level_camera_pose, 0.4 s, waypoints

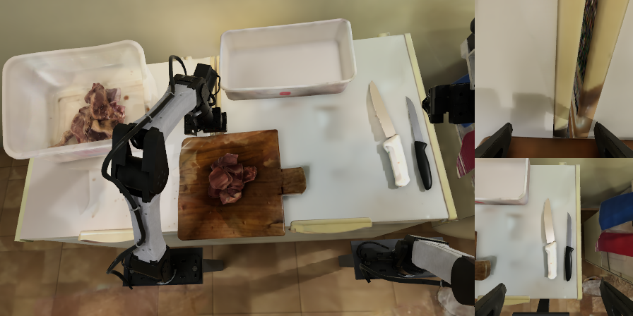R 328 578 288, -3 87 49, 100 0 5, 92. L -212 887 390, -2 100 -4, 100 2 5, 80. Camera 901, -13 94 32, 99 14 0
R582645322497587549600500505092 L447722348498600496600502505080

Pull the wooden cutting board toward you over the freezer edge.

L448720346499600491600501501080
